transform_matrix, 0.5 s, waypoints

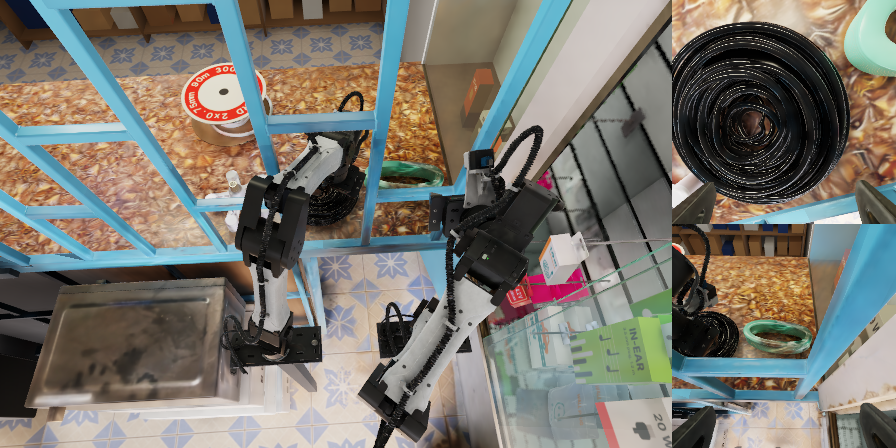R 191 -210 338, 84 1 -54, 2 -100 1, 94. L 383 14 118, 29 4 -96, -41 -90 -16, 94. Camera -163 27 933, 46 -1 -89, -6 -100 -2
right matrix: 0.538 0.022 0.843 0.191 0.020 -1.000 0.013 -0.210 0.843 0.010 -0.538 0.338; gripper: 0.094
left matrix: 0.867 -0.408 0.286 0.383 -0.436 -0.899 0.039 0.014 0.241 -0.158 -0.957 0.118; gripper: 0.094

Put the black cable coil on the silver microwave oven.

left matrix: 0.932 -0.258 0.255 0.410 -0.230 -0.964 -0.134 -0.007 0.280 0.066 -0.958 0.081
